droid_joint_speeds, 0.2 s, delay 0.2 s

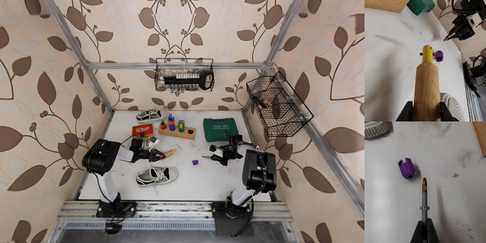R joints -11 95 48 -40 -44 -87, 279 -236 55, 16 68 -72, 97 -22 0, 6. L joints -13 111 38 25 66 -2, 295 79 55, 6 -95 -30, -65 -27 71, 30. Camera -123 -57 912, 63 1 -77, 1 -100 -1

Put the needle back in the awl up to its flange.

[0.30, 0.42, 0.65, -0.44, 0.08, -0.24, 1.00, 0.02, -0.01, -0.04, 0.02, 0.00, -0.03, 1.00]
